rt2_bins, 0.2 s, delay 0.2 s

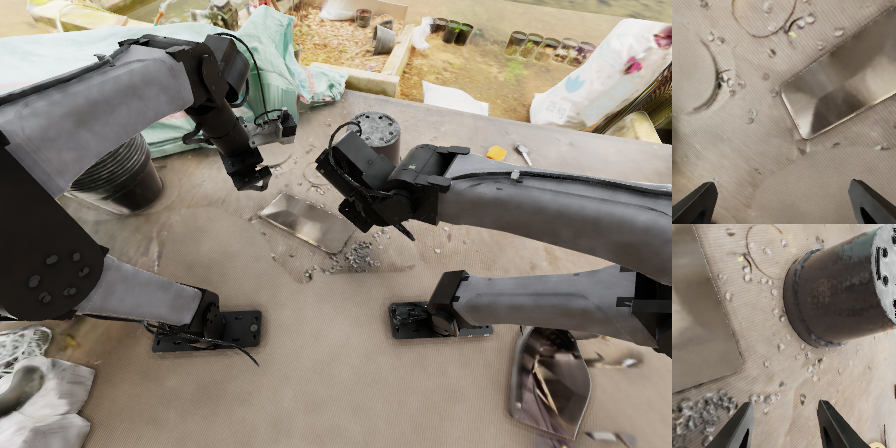R 220 -86 142, 65 -3 -76, 55 -67 50, 46. L 292 142 153, 24 -12 -96, -89 -42 -17, 92. Camera -97 0 560, 52 -5 -85, -5 -100 3

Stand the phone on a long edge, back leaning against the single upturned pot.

0 119 137 116 117 119 144 128 126 120 114 135 131 100 0
